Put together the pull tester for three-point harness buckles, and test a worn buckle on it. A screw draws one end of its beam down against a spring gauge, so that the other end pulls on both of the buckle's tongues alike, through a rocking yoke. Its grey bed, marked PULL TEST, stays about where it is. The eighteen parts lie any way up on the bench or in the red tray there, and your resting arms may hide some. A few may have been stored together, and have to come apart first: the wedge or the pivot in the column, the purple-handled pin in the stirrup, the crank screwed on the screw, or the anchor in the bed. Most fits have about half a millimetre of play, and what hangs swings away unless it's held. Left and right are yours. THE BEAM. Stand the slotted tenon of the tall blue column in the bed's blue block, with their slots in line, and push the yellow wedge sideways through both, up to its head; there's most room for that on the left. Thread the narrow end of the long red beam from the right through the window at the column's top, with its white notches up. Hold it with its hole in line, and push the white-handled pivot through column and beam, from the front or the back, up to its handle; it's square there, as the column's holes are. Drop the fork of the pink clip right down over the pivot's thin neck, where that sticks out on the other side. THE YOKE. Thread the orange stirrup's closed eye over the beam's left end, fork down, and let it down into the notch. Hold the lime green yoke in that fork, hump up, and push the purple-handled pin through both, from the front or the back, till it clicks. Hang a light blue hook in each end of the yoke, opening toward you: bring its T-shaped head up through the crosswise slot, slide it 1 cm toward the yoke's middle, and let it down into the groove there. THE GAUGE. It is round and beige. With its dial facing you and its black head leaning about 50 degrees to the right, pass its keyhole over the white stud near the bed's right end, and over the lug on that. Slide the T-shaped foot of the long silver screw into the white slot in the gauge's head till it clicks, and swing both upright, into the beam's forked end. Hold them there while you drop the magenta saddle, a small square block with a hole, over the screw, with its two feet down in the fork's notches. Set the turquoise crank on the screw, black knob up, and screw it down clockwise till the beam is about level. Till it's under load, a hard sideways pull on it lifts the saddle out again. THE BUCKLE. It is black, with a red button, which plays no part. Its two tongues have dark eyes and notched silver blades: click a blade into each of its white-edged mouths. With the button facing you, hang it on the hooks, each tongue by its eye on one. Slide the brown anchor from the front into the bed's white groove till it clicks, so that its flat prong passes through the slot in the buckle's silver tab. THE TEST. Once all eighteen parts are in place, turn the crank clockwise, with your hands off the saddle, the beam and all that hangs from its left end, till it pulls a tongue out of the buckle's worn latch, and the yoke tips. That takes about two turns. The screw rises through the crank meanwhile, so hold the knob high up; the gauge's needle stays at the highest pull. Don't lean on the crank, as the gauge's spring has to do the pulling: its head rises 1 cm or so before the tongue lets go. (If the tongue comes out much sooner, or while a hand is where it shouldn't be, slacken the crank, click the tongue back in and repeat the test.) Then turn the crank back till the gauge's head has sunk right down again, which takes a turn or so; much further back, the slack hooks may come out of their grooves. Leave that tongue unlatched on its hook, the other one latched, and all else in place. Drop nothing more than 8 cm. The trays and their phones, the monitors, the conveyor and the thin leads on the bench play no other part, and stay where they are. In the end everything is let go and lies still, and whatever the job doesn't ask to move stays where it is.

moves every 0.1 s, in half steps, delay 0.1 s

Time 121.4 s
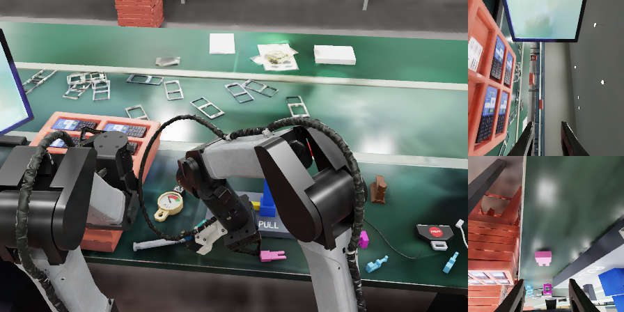C540 R515673377542590507485499599046 L426632417441500581499400500029

R502500496
hold
hold
hold
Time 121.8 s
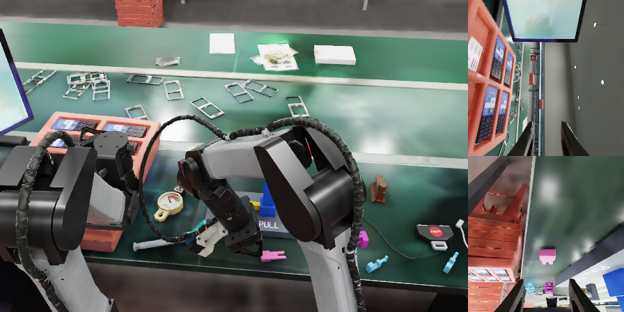C540 R516674376543590507484500599046 L426632417441500581499400500029

hold
R501518510504498504500
R503534516505498508500
R503534516505498508500
R514534507500500504500
R518530501
R522528496496502502500
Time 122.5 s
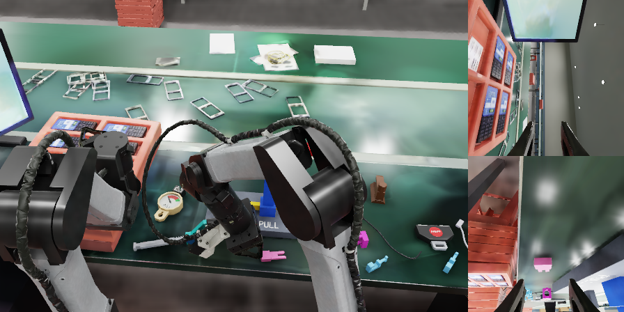C540 R517677377542591507484499599046 L426633417441500581499400500029

R518530497
R510526505500500504500
R504528506502498504500
R504524504
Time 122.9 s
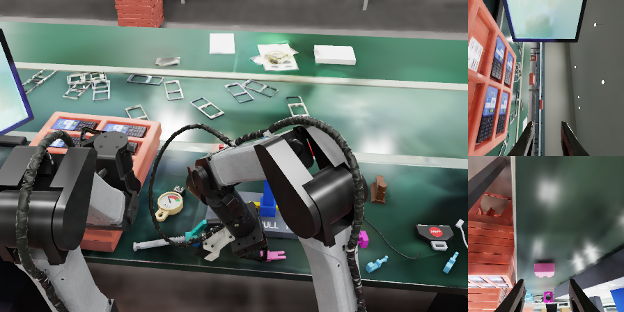C540 R519680377541591507485500599046 L426633417441500581499400500029

R506522500
R510522499
R514522495498502500500
R512516497
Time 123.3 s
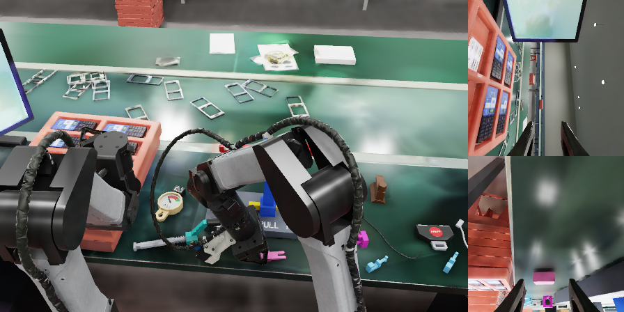C540 R519682377541591507484500599046 L426633417441500581499400500029

R508512499
R508510499
R508510499
R508510499
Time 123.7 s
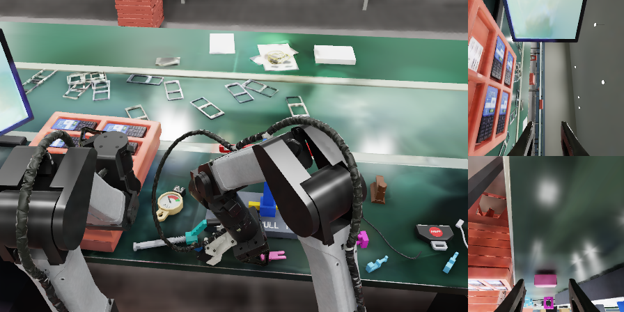C540 R520682377541591506485500599046 L426633417441500581499400500029

R506508498
R502504500
hold
hold
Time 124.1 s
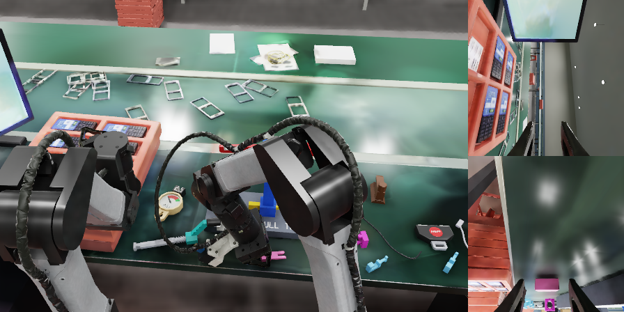C540 R520683377541591506485500599046 L426633417441500581499400500029

hold
hold
R500500500498500502460
R500500500498500502460
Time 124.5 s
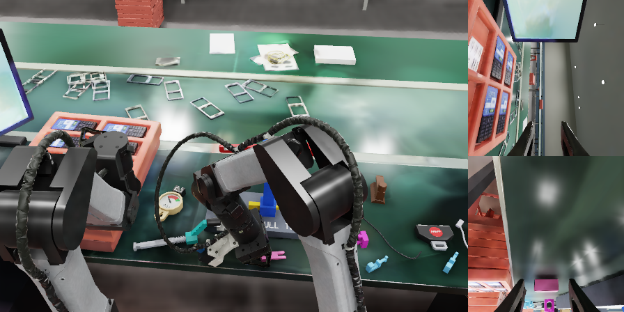C540 R521683377541591506485500599026 L426633417441500581499400500029

R500500500500500500474
R498498500500500500480
R498498498500500500480
R498498500500500500480
R498500500
R498498500
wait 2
R500492500 L508512507487506507500
R500484500 L517524511473514512500
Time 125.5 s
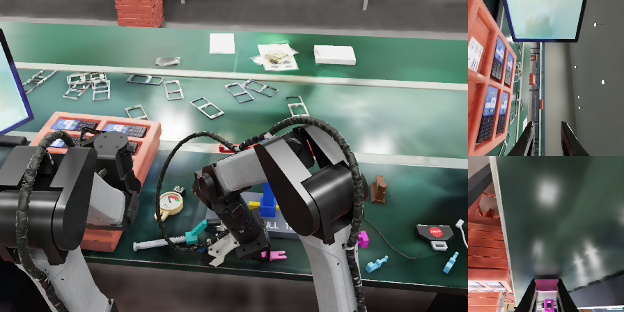C540 R521684377541591506485500599021 L426633417441500581500400500029

R501464492496500498490 L525532516463522520500
R501444486494500496490 L531530518458528523500
R492436495500500500490 L535512516462532525500
R486434503506498504490 L533498516464534526500
